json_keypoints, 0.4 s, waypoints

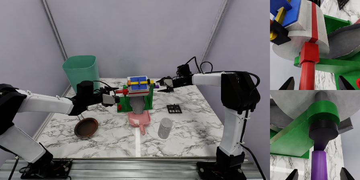R 454 -161 146, 26 85 -46, 78 10 62, 58. L 339 107 177, 57 -79 -24, -45 -5 -89, 61. Camera -176 7 636, 77 -1 -64, 0 -100 1
{"right": {"points": [422.9, -262.8, 202.2, 423.8, -165.2, 122.4, 484.0, -157.1, 170.6]}, "left": {"points": [270.8, 201.2, 206.0, 320.9, 104.8, 141.0, 357.1, 108.9, 213.0]}}

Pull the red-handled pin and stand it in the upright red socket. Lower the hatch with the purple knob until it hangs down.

{"right": {"points": [427.7, -246.2, 197.6, 430.6, -149.8, 116.3, 491.4, -142.4, 164.6]}, "left": {"points": [275.3, 193.1, 211.0, 332.0, 96.6, 158.2, 357.5, 100.6, 212.5]}}
